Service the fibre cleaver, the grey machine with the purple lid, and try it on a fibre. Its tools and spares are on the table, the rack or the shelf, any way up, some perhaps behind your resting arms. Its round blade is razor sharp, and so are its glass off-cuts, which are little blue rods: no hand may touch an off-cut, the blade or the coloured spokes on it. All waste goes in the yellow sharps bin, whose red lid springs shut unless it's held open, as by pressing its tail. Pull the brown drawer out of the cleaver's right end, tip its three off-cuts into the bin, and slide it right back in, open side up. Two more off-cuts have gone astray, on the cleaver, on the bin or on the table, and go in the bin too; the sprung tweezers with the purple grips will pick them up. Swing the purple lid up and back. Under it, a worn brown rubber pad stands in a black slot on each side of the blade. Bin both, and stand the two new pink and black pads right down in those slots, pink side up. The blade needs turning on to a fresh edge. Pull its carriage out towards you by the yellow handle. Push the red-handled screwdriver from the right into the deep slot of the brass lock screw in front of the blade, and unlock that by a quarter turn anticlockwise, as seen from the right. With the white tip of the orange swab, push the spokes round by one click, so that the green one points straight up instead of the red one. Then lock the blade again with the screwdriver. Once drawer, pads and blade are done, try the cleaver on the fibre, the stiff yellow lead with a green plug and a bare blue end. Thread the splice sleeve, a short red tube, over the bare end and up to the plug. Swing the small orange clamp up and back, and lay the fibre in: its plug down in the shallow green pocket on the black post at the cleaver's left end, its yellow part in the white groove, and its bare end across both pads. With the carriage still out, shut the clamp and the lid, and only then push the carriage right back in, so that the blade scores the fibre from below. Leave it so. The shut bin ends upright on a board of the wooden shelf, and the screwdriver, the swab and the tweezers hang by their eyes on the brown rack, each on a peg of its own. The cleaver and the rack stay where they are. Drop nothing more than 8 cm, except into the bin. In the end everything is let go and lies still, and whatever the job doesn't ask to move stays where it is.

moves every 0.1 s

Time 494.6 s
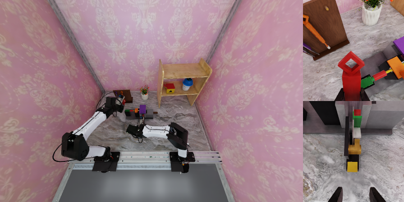C553 R477705331501579562600498500037 L432680376521567571593508464019

R497492508503502502500 L512479550520472483490
R497493506503501502500 L510480549521472483490
R496494504 L507486549522472483490
R497495503 L503489547522473483490
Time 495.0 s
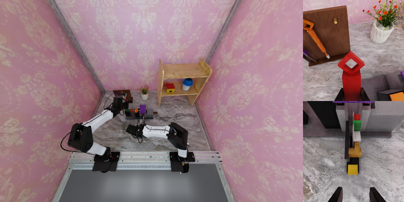C553 R477704332501577564600499500037 L437684387511558580599500486019

R497495502 L499487537520479486490
R498497502 L494488531517484492490
L492485528516489496490
L492486527514492498490
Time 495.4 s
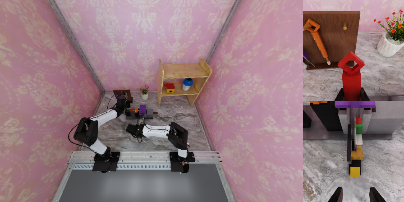C553 R476703333500577564600500499037 L437688394503552585600495499019

L493488524512493499490
L495485522511495500490
L494480522511495501490
L494477523511496501490
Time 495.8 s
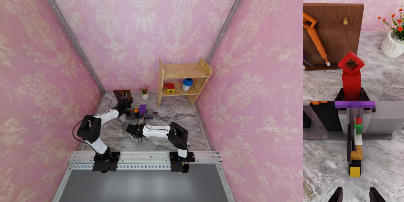C553 R476703333500577564600500499037 L437692397501552585600497501019

L493474524512496502490
L493474524512496502490
L493475523511497503490
L494476520511497502490
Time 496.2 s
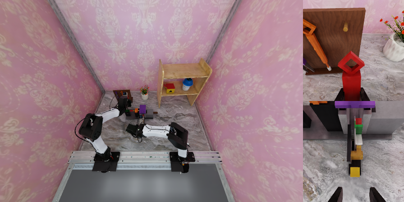C553 R476703333500577564600500499037 L436692400499551586600499502019

L494475517510497501490
L494475515510497500490
L495475514510497499490
L495475514510497499490
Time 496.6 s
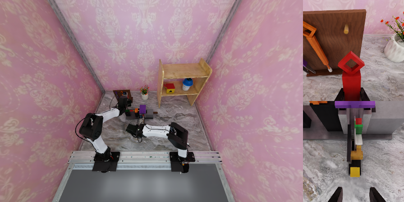C553 R476703333500577564600500499037 L436691400498550587600500502019

L496475514510497499490
L496478512509497499490
L498484508507498499490
L499493504503499500490
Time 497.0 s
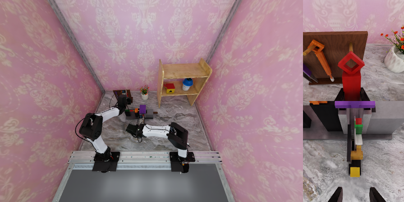C553 R476703333500577564600500499037 L435686404497543590600499504019

L500498501
hold
hold
L500502499
L500502499
L500502499
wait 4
R498507503499499501500 L500503503
R495513508498499502500 L500504506500499500490
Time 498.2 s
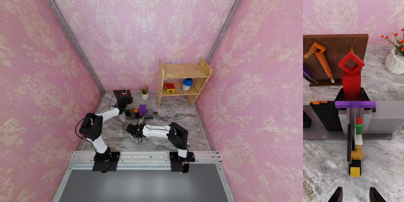C553 R476703333500577564600501500037 L435685404496542591600499505019

R494514508498499502500 L500503506
R496517509 L500503506
R497517508 L500500506
R498516508 L500499508
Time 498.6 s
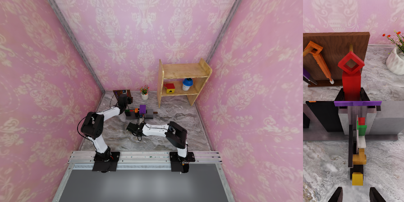C553 R475707336499577563600501500037 L435687406496543590600500505019

R499515508 L500498506
R499514507 L500498503
R500514506500499500500 L500497502
R500513505500500499500 L500497501
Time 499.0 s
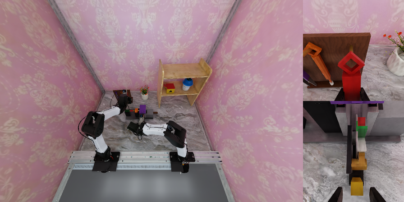C553 R475710338499578563600501500037 L435688407495543590600500505019

R500512504 L500497501
R499509503 L500497502
R499505502 L500497501
R500503503 L500497501
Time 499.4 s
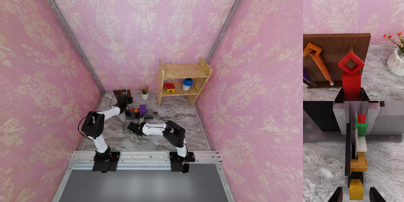C553 R476711339500578563600500500037 L435687407495543590600500505019

R501502504502501500500 L501497501
R501502504
R500502503
R501502503
R501502503
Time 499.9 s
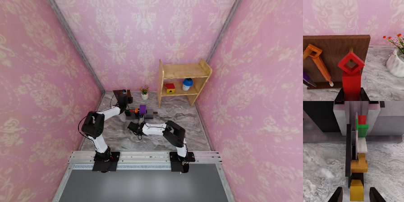C553 R475711339500577563600501500037 L435687407495542590600499505019

R501502503
R502502502
R502502501
hold
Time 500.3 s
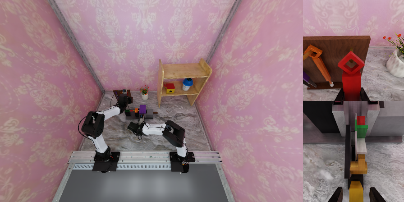C553 R476712340500577564600500499037 L435687407495542591600499506019

hold
hold
hold
R500500500499500500471 L500501501500499501490
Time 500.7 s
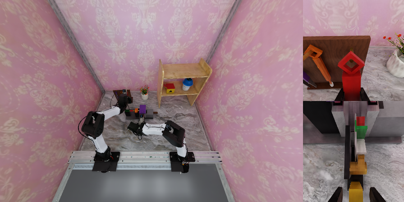C553 R476712340500577564600500499031 L435687407495542591600499506019

R500500500499500500471 L500501503
R500500500499499500485 L500502504
R500500500500500500494 L500504504
R500500500499500500493 L500505502
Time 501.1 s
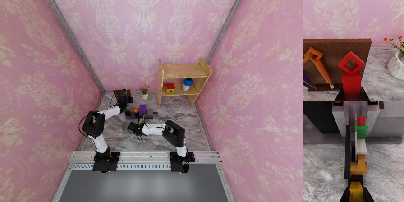C553 R476712340500577564600500499016 L434687408494542591600500507019

R500500500499500500493 L501504501
L500502501
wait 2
L500502500
hold
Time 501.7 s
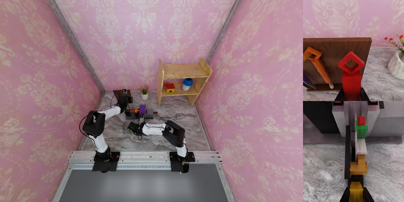C553 R476712340500577564600500499016 L435687409494542591600500507019

hold
hold
hold
R494496511500498502490 L500499504501501500490
R489493521500497504490 L501498509503501499490
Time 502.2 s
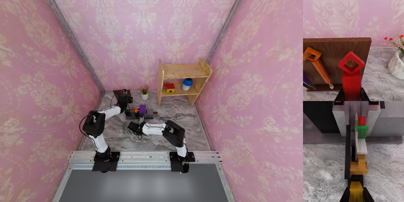C553 R476712340500577563600500500016 L435687409494542591600500506019

R489493531500498504490 L500496513509501499490
R489493537501498504490 L499493515515500500490
R489492538502498504490 L499494514519500500490
R490492537502498504490 L500493512521501500490
